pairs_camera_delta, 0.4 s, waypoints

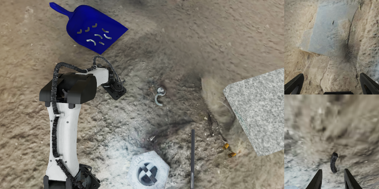R -193 315 669, 0 37 93, -75 -61 24, 36. L 217 563 266, -35 62 70, -68 -68 27, 94. Camera 772, 0 -39 -92

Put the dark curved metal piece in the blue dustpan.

R: position x=+0 y=+5 z=+20 rotation rx=-0.3 ry=-0.4 rz=+0.1 grip=+1 | L: position x=+0 y=+0 z=+0 rotation rx=+0.0 ry=+0.0 rz=+0.1
